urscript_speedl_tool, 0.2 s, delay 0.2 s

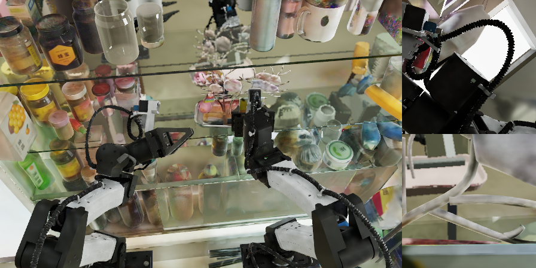R 143 730 675, 5 19 98, 100 -6 -4, 71. L -36 634 511, 92 -31 22, -12 -79 -60, 24. Camera 1058, 0 78 62, 100 1 0

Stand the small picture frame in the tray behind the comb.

speedl(in_tool([-0.014, 0.003, -0.004, 0.01, -0.22, 0.01]), a=5) # right
rq_move(91) # right
speedl(in_tool([0.000, 0.000, 0.000, 0.00, 0.00, 0.00]), a=5) # left
rq_move(182) # left
